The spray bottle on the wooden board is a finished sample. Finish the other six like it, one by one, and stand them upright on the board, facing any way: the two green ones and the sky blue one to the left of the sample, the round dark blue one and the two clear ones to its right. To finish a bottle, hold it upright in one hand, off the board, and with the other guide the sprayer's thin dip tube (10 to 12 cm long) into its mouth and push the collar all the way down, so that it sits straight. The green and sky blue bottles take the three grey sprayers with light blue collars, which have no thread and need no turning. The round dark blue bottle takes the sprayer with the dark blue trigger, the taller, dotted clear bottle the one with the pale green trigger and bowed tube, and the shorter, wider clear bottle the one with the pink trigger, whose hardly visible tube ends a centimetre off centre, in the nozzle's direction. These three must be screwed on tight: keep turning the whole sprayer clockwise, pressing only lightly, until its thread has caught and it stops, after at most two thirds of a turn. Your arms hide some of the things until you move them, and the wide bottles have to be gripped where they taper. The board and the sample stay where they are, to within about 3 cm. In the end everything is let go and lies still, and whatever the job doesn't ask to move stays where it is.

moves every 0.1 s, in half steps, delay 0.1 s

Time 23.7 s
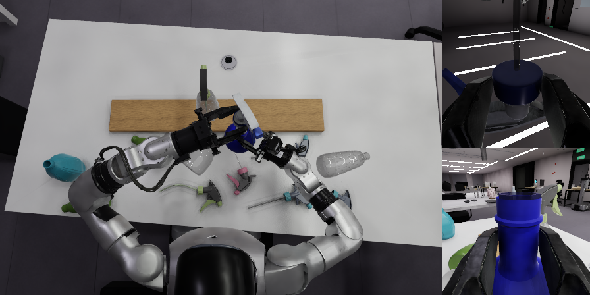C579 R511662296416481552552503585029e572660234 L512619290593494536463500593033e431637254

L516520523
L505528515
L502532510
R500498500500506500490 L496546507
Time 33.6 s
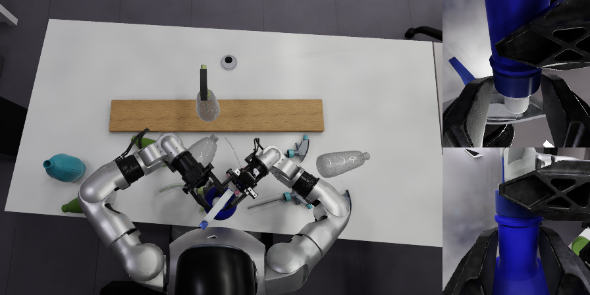C579 R497657249427481435433501575029e564659247 L497648248563493422578498563034e433643256

R499500486501486501490 L497506486497514506490
R500500489503488500490 L500506489497510506490
R501500490503490500490 L498506490497508506490
R500500492503494500490 L500508492496506504490
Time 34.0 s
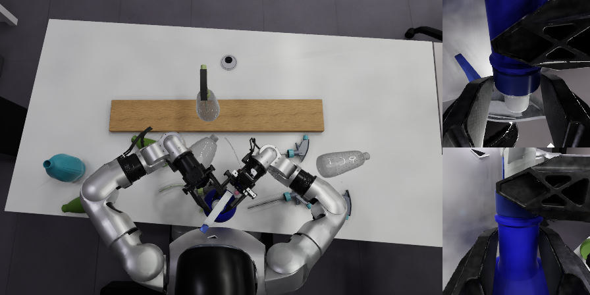C579 R497657248430481431430501571029e563659248 L497648247559494420580498559033e433643256

R500500492501494501490 L500506492496506504490
R500500492501494501490 L500506492496506504490
R500500492 L501506493496506504490
R500500494 L500506494497504506490
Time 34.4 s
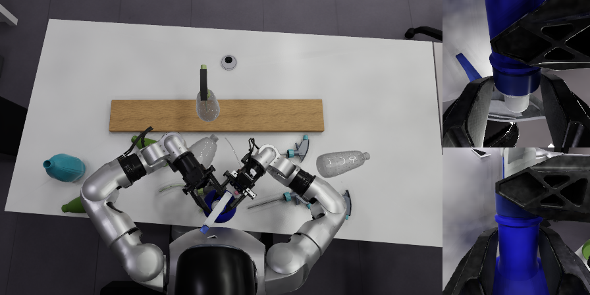C579 R497657247431481430428501570029e563659248 L497648247558493419581498558033e434643257

L500506497
L500506497
L501504499
L500504500
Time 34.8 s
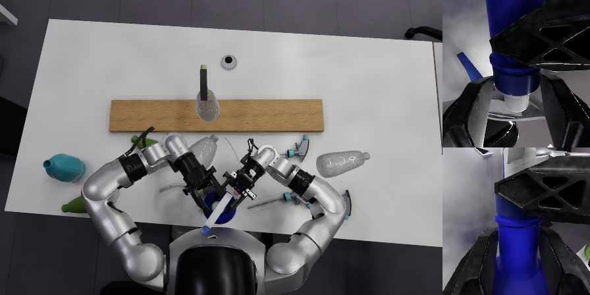C579 R497657247432481429428501569029e563659249 L497648246557493418582500557033e434643257

L500504500
hold
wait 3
L500502500500500500523
L500502500500500500523
